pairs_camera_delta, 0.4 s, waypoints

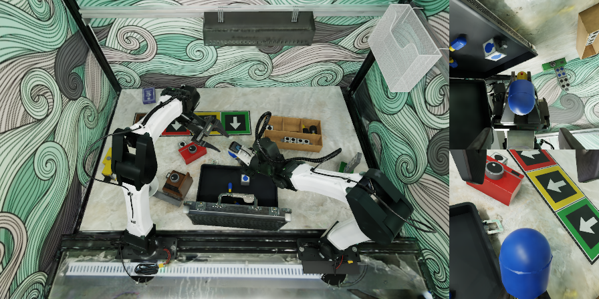R 57 28 895, -56 -16 81, 51 -84 18, 16. L -12 -26 856, 77 54 35, 51 -84 17, 55. Camera 888, -2 -52 -85

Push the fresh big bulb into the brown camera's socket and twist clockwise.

R: position x=+1 y=-1 z=-2 rotation rx=+0.0 ry=-0.2 rz=+0.0 grip=-16 | L: position x=+5 y=+1 z=+5 rotation rx=+1.0 ry=+0.1 rz=-0.7 grip=+1
